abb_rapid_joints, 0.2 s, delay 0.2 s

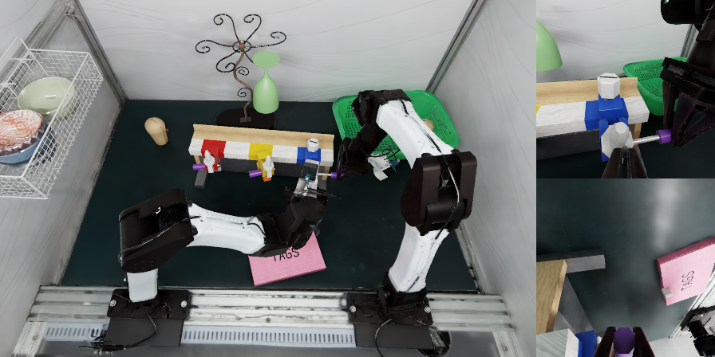R joints 10 109 96 -83 -21 104, 320 -190 156, -16 33 -93, -98 7 19, 15. L joints -72 108 61 32 -54 -15, 280 -105 197, 94 -29 -16, -28 -96 6, 7. Camera -153 -1 861, 54 1 -84, 2 -100 0
T_ROB_R: MoveAbsJ [9.7,109.5,96.2,-82.8,-20.9,104.5], vmax, fine, tool0;
T_ROB_R: g_MoveTo 15.4;
T_ROB_L: MoveAbsJ [-72.2,108.1,60.6,32.3,-53.9,-15.4], vmax, fine, tool0;
T_ROB_L: g_MoveTo 7.2;

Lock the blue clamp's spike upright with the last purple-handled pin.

T_ROB_R: g_MoveTo 0.0;
T_ROB_L: MoveAbsJ [-70.6,108.1,62.2,32.4,-54.2,-15.5], vmax, fine, tool0;
T_ROB_L: g_MoveTo 7.5;
